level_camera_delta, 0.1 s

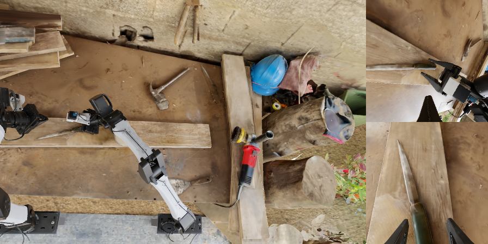R -171 1086 395, -71 70 -1, -6 -4 100, 51. L -280 963 362, 50 77 39, 60 -64 49, 0. Camera 1147, 26 89 38, 96 -28 0

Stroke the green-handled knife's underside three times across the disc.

R499537499499501496501 L500500500500500500501
